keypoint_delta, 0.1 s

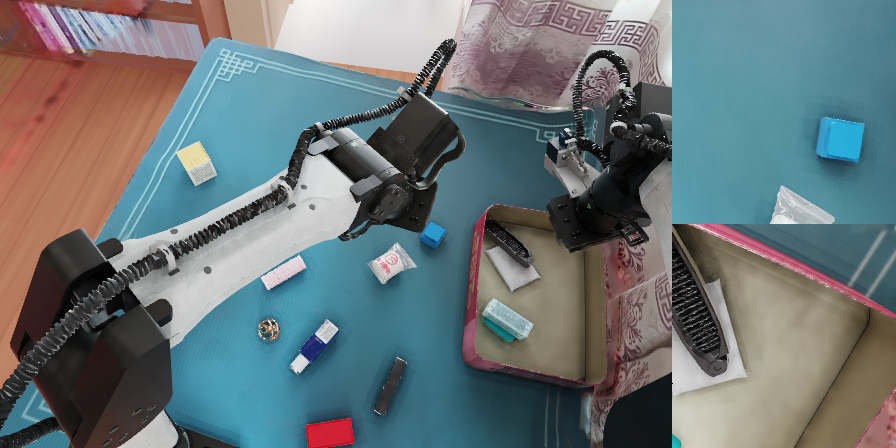R 334 575 250, 15 98 9, 96 -17 24, 36. L 92 562 294, 30 88 36, 91 -14 -40, 44. Camera 699, 0 91 42, 100 0 0

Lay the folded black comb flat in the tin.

R484504506471499475483508502 L459486492512495493496510480
